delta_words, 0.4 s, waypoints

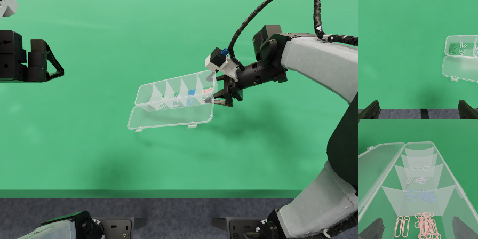R 94 427 327, -80 60 9, 13 3 99, 81. L -267 246 228, 1 87 49, 100 -2 1, 93. Camera 568, 1 89 46, 100 -1 0

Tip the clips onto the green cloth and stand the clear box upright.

R left 1 up 2 away 1 tipleft 1 close 11 L right 0
